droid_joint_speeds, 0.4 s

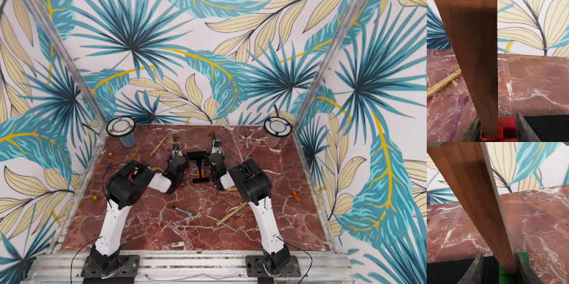R joints 29 134 65 53 19 18, 524 -69 46, 95 17 -27, 11 -97 -21, 39. L joints -33 130 61 51 -35 -12, 503 98 56, 96 7 -26, 8 -100 2, 38. Camera -110 -60 911, 63 -2 -78, 0 -100 2

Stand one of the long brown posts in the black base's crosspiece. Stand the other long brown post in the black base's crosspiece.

[0.06, -0.18, -0.26, 0.07, 0.06, 0.02, 0.58, 0.04, 0.00, -0.03, 0.06, 0.09, -0.23, 0.58]
